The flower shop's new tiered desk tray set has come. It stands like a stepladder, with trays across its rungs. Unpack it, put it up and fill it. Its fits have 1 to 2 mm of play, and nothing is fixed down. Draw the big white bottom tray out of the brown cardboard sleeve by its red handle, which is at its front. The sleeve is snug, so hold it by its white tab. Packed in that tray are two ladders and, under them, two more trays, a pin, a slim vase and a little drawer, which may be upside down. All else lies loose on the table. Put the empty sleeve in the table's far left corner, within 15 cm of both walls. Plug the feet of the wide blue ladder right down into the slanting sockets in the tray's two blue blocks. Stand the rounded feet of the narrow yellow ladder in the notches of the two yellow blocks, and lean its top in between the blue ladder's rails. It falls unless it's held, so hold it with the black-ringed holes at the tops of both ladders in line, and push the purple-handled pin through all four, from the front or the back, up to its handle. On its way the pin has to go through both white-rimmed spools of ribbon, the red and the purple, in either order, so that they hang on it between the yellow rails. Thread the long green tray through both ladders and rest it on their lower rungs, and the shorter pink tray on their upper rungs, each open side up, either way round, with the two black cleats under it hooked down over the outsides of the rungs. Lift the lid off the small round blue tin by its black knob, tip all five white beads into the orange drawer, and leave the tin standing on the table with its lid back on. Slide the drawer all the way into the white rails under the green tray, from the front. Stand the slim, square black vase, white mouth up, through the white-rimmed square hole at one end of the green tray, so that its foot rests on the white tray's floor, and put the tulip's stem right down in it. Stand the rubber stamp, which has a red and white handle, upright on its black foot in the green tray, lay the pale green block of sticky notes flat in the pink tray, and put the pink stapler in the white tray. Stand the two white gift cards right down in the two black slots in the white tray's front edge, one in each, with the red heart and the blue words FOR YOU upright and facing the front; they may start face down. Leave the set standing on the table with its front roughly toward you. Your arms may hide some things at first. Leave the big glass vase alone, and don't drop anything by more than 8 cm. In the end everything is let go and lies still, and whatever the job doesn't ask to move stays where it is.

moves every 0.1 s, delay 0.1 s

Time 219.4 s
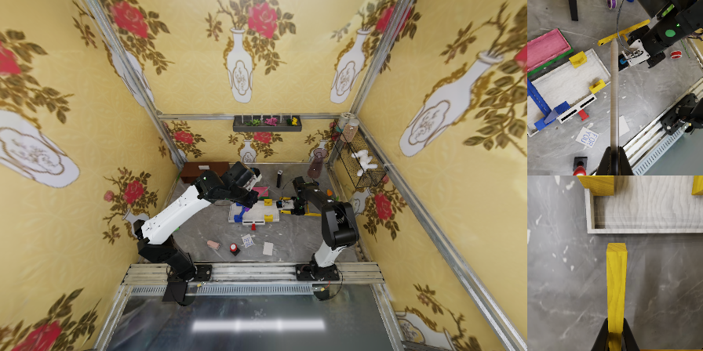C549 R538707352477597502500498600010 L490646330545584530583473451006

R465452501507500528491 L503509479502469483494
R463451501507500529491 L500508485504467481494
R463451500506500530491 L498508489505466480494
R463450500506500530491 L496510491505467479494
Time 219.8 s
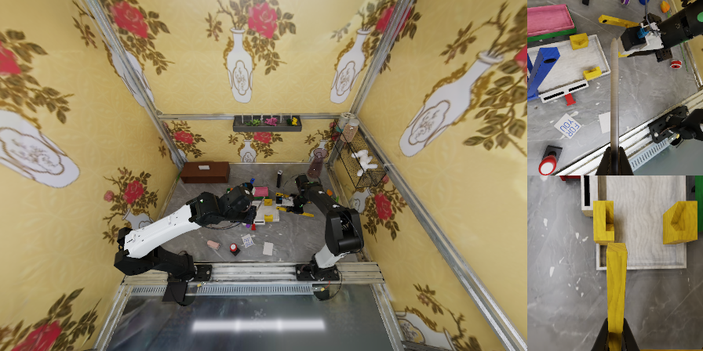C549 R529697351454589505501495600010 L490653318546580539588463471006

R464449501506499530491 L494511493505467479494
R463448501506499531491 L493512495505469480494
R463448500507498531491 L492513496505471481494
R464447500507498532491 L493510500505476484494
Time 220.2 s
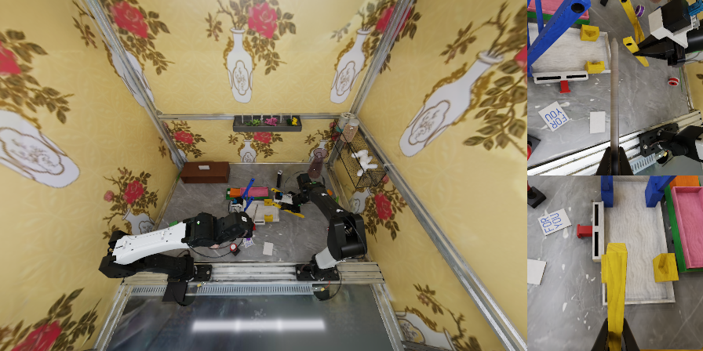C549 R520687350433574506503495600010 L487660311546574550587452491006

R465447498507497532491 L494506504505480487494
R466448498506496532491 L497499508505485490494
R466447498506495532491 L499496509505489493494
R466446497507493532491 L499495509505492495494
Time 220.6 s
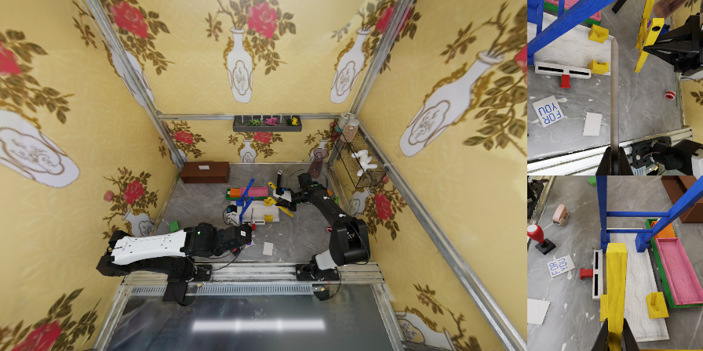C549 R512677350415553508506494600010 L486662310545570556584445501006

R467444496508492531491 L499497508505494496494
R471448495507492529491 L499497507505495497494
R474451493507491527491 L498498506505496498494
R479460493506492522491 L498497505504497499494
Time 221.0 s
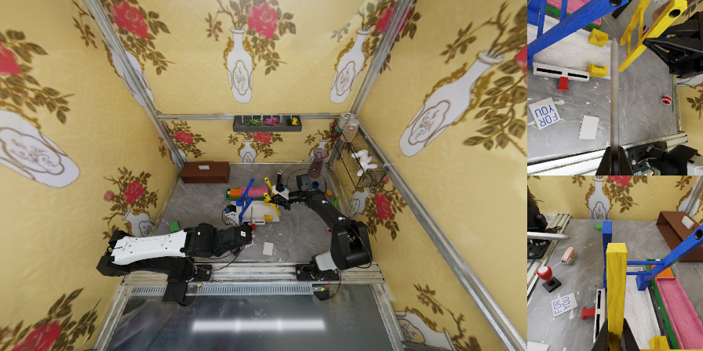C549 R503668349404528504503497600010 L486662311545567559582443502006

R483465493506493518491 L499498504503498499494
R489469495508495513491 L499499503
R493472496508496509491
R493480497510497505491
